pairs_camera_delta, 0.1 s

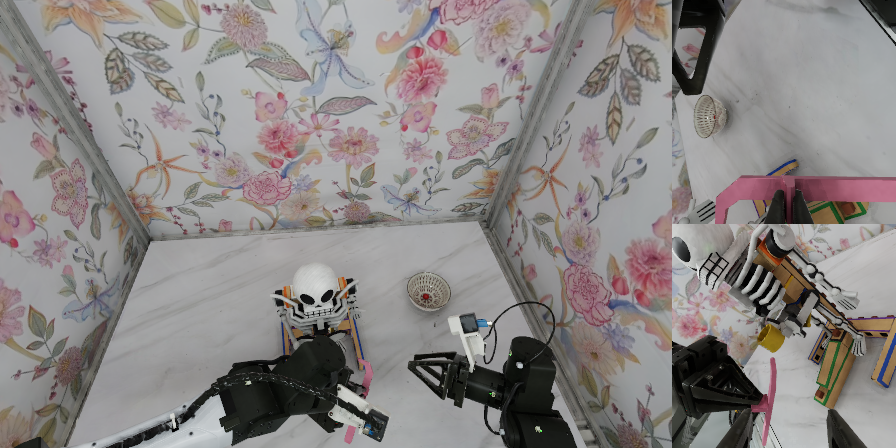R 150 255 643, -89 -17 43, 42 11 90, 46. L 42 304 639, 66 30 69, -32 94 -10, 7. Camera 866, -2 -70 -72

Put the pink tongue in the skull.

R: position x=-15 y=+10 z=-9 rotation rx=-2.9 ry=-5.8 rz=-1.3 grip=+1 | L: position x=+3 y=-10 z=-8 rotation rx=+0.6 ry=+2.1 rz=-1.5 grip=-7
